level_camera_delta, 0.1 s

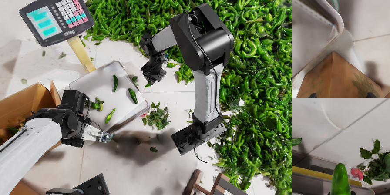R 21 694 364, -11 98 -14, 80 1 -60, 17. L -255 621 102, -17 98 4, -22 0 -98, 52. Camera 830, -1 93 38, 100 1 0

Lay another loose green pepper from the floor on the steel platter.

R478462490498500499495 L499499494499502500501
